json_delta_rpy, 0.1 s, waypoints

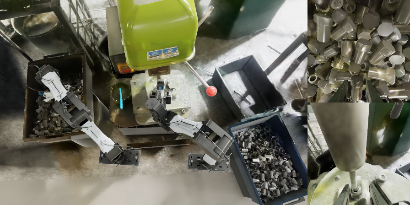R 345 33 162, 97 0 -25, 1 -100 2, 32. L 255 523 84, -25 0 -97, 96 13 -24, 29. Camera -93 14 1183, 32 5 -95, 6 -100 -3

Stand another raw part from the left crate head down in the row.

{"right": {"position": {"x": 1.3, "y": 6.6, "z": -7.0}, "rotation": {"roll": -0.1, "pitch": 0.6, "yaw": 1.4}, "grip": 0.34}, "left": {"position": {"x": -1.3, "y": -0.4, "z": -3.7}, "rotation": {"roll": -0.3, "pitch": 0.8, "yaw": -1.2}}}
